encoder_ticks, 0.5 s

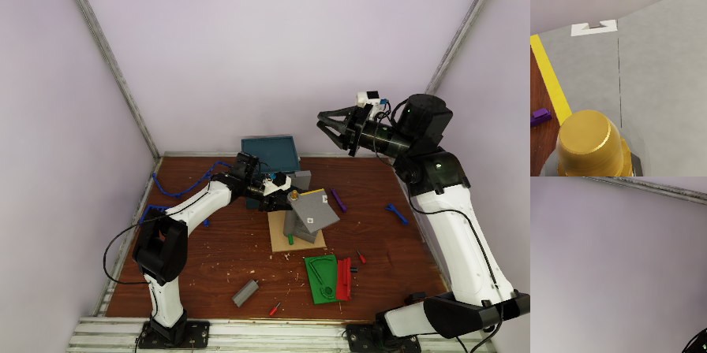R joints 14 83 109 -30 -44 74, 351 -90 526, 52 85 -5, 15 -15 -98, 20. L joints -29 108 86 -23 62 47, 339 -36 219, -11 -94 -33, -99 15 -8, 43. Camera -110 35 874, 64 1 -77, 2 -100 0
2207,2997,3287,1704,1552,2894,20,1724,3277,3031,1784,2754,2580,43

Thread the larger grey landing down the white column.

2207,2998,3287,1704,1552,2894,20,1723,3282,3033,1775,2747,2585,64
